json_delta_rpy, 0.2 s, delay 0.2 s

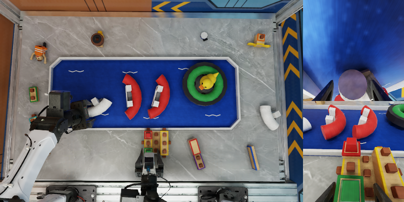R 178 -10 48, 87 -1 -50, 0 -100 3, 57. L 333 230 33, 20 -33 -92, 97 19 14, 61. Camera 301 -10 860, 10 -1 -100, 1 -100 1

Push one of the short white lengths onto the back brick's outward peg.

{"right": {"rotation": {"roll": 0.1, "pitch": 0.0, "yaw": 0.0}}, "left": {"grip": 0.66}}
